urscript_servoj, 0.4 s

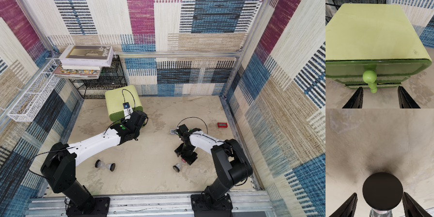R joints 23 93 50 -50 -8 68, 214 -190 31, -11 11 -99, -71 -70 0, 70. L joints -42 97 71 -19 -48 -39, 404 110 203, 84 23 -49, 29 -96 4, 51. Camera -109 -60 904, 63 -2 -78, -3 -100 0
servoj([0.4040, 1.6180, 0.8768, -0.8714, -0.1407, 1.1920]) # right
rq_move(65) # right
servoj([-0.7319, 1.6875, 1.2330, -0.3266, -0.8407, -0.6811]) # left
rq_move(117) # left

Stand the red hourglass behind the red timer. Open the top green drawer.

servoj([0.4082, 1.6259, 0.8530, -0.8470, -0.1451, 1.1998]) # right
rq_move(64) # right
servoj([-0.6566, 1.7381, 1.3026, -0.4151, -0.8023, -0.6709]) # left
rq_move(119) # left
